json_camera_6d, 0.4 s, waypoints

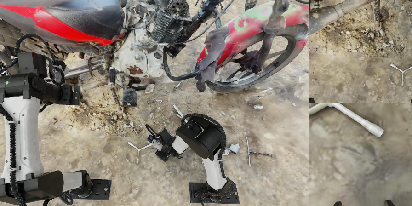R 32 274 989, -33 34 88, 53 -70 47, 41. L -326 -25 666, 2 6 100, 100 3 -2, 94. Camera 1048, 2 -53 -85
{"right": {"position": [0.032, 0.274, 0.989], "rotation": [-0.778, -0.626, -0.048, 0.534, -0.700, 0.474], "gripper": 0.041}, "left": {"position": [-0.326, -0.025, 0.666], "rotation": [0.035, -0.997, 0.063, 0.999, 0.034, -0.022], "gripper": 0.094}}

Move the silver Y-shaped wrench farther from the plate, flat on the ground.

{"right": {"position": [-0.032, 0.255, 0.984], "rotation": [-0.725, -0.666, -0.173, 0.539, -0.706, 0.459], "gripper": 0.040}, "left": {"position": [-0.326, -0.025, 0.666], "rotation": [0.035, -0.997, 0.062, 0.999, 0.034, -0.022], "gripper": 0.094}}
